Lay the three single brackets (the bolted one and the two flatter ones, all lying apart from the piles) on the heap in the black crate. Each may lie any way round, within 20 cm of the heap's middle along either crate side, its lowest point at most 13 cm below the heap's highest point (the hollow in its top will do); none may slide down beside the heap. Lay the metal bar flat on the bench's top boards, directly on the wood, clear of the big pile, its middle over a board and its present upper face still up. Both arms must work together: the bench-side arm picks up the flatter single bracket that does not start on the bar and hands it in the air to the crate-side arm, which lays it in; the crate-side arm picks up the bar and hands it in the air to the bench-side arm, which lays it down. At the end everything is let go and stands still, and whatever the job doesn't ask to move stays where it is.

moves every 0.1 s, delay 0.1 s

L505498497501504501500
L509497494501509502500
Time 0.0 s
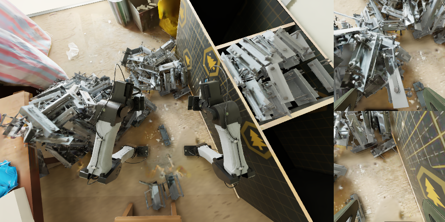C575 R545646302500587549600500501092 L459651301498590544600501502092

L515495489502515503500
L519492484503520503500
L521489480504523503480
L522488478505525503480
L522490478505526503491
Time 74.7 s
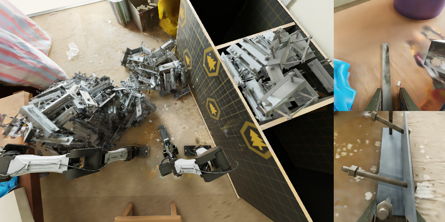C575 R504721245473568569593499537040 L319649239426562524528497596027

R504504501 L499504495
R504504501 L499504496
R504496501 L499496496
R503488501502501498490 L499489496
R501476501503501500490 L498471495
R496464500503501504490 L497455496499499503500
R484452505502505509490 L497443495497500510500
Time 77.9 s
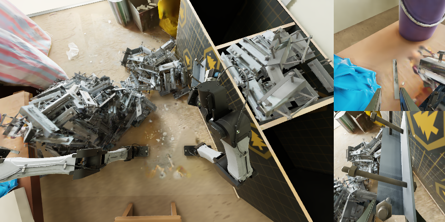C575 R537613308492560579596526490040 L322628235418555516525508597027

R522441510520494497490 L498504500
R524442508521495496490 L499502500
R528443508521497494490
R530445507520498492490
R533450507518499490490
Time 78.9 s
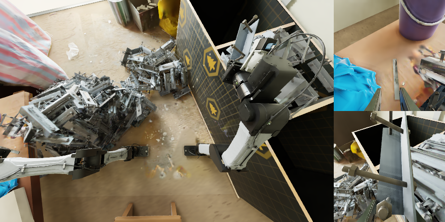C575 R571592324516538591597509479040 L321629235418556516525508597027

R528479500507502491490
R528482500505502492490
R524485499504501493490
R521489498502500494490
R508496495500498497490
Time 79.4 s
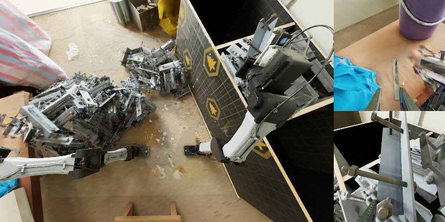C575 R585594327527540588596501471040 L321629235418556516525508597027

R503505495496498499490
R501512495493499501490
R502517496492499502490
R503516498493500502490
R503515498494500502490
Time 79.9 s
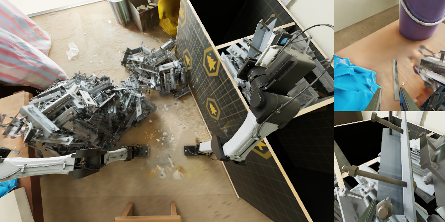C575 R585594326525541588596498473040 L321629235418556516525508597027

R503514499494500503490
R503515498494500503490
R503513499495500503490
R503514499495501503490
R503513499495501502490
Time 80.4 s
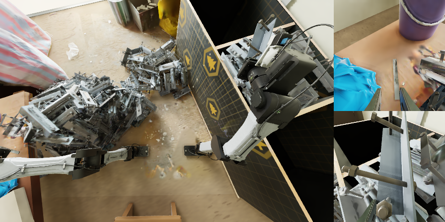C575 R585594326525541588596499474040 L321629235418555516525508597027

R503512499495501502490
R503512499495501502490
R503513499495501502490
R503513499495501502490
R503513499495501502490
R503512499495501502490
R503512499495501502490
R503513499495501502490
R503512500495501502490
R503511499496501502490
R503512500495501502490
R503511499496502502490
R503512500495502502490
R503511500496502502490
R504512500496502503490
R504511500496502502490
R502504500498501501490
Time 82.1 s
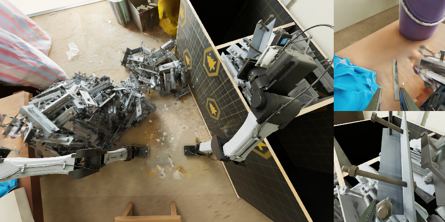C575 R585595326524541588597498474040 L321629235418555516525508597027

R500497501500500500490
R501498501499500500519
R501499501500500500519
R501499501500500500516
R506502500499503499500
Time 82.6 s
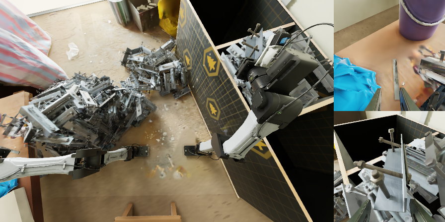C575 R583594326521542588597499477057 L321629235418555516525508597027

R506501501499503499500
R506502500499503499500
R506502500499503499500
R506502500499503499500
R504495495502503498500
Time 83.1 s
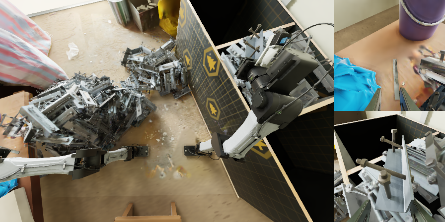C575 R583594326521543588597499477057 L321629235418555516525508597027

R503490491503503498500
R499477478508503497500
R495466468511502496500
R489458459514500496500
R481450454518497496500
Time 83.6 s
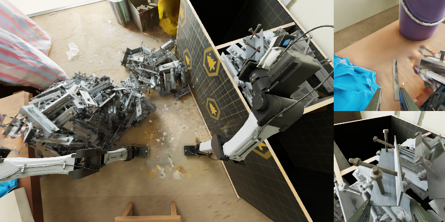C575 R586593322529542586595496470057 L321629235418555516525508597027

R477449455519495497500
R476453459518493497500
R478466474514492499500
R481476486510492500500
R482483493507492500500
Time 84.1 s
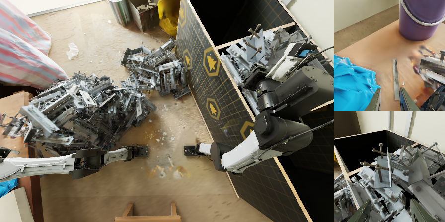C575 R585583311532530590594496467057 L321629235418555516525508597027

R483483494507492500500
R482483494507491500500
R481483493507491500500
R482485494507492500500
R485488495505493501500
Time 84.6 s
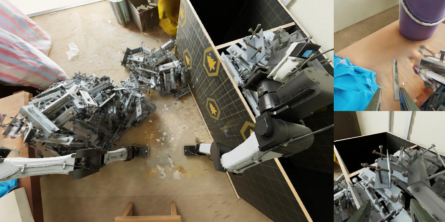C575 R584581310532527591595497468057 L321629235418555516525508597027

R488493495503494501500
R492496498502496501500
R496501503
R498502503
R500501502
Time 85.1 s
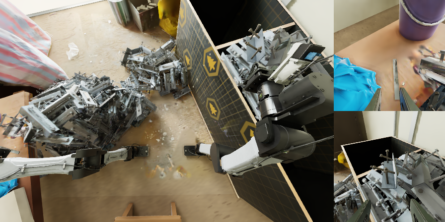C575 R581579309527524593596498473057 L321629235418555516525508597027

R501501502
R502501501
R502501501
R501501501
R501501501
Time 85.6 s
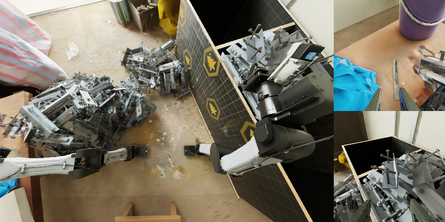C575 R581579309527524593596499473057 L321629235418555516525508597027

R502501501
R501501501
R501501501
R501501501
hold
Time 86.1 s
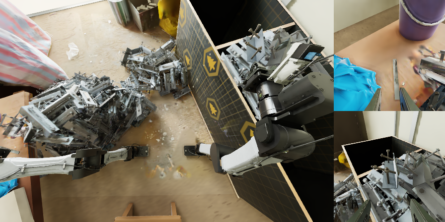C575 R581579309527525593596499473057 L321629235418555516525508597027

hold
hold
hold
hold
hold
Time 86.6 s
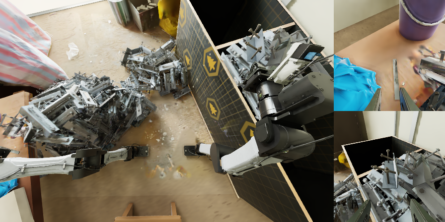C575 R581579309527525593596499473057 L321629235418555516525508597027

done
